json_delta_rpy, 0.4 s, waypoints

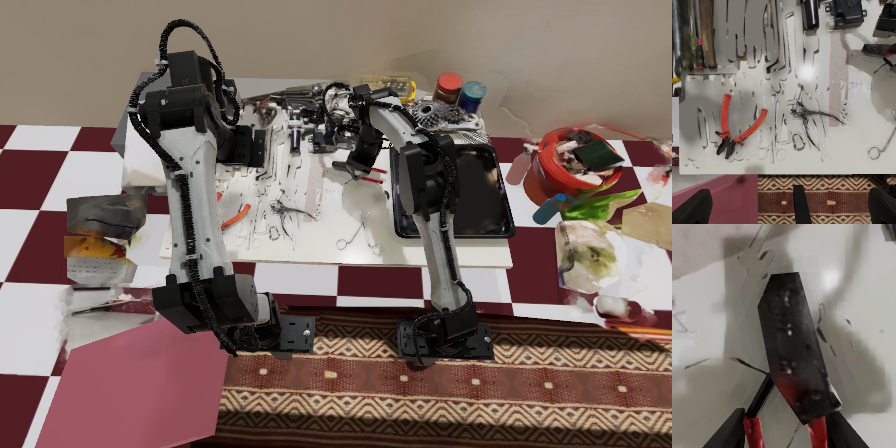R 440 -2 32, -2 16 -99, 93 -35 -8, 48. L 273 243 295, 44 0 -90, -1 -100 0, 94. Camera -165 26 846, 47 3 -88, 4 -100 -2

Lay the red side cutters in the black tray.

{"right": {"position": {"x": 8.9, "y": 2.2, "z": 35.4}, "rotation": {"roll": 1.4, "pitch": -5.0, "yaw": -1.0}, "grip": 0.05}, "left": {"position": {"x": -0.1, "y": -0.1, "z": 0.1}}}
